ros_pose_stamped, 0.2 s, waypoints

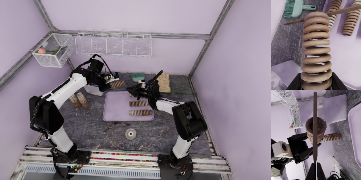R 381 -1 207, 32 94 -14, -19 -8 -98, 5. L 409 127 198, 39 -36 -85, -89 -39 -24, 46. Camera -107 -62 824, 62 1 -79, 4 -100 1
right_pose: {position: {x: 0.3814, y: -0.0006, z: 0.2071}, orientation: {x: -0.732, y: 0.178, z: -0.057, w: 0.655}}
right_gripper: {position: 0.0054}
left_pose: {position: {x: 0.4094, y: 0.1269, z: 0.1976}, orientation: {x: 0.789, y: -0.550, z: 0.272, w: 0.037}}
left_gripper: {position: 0.0456}

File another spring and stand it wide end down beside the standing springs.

right_pose: {position: {x: 0.3453, y: -0.0130, z: 0.2138}, orientation: {x: -0.734, y: 0.170, z: -0.049, w: 0.656}}
right_gripper: {position: 0.0000}
left_pose: {position: {x: 0.4093, y: 0.1269, z: 0.1976}, orientation: {x: 0.789, y: -0.549, z: 0.272, w: 0.036}}
left_gripper: {position: 0.0000}
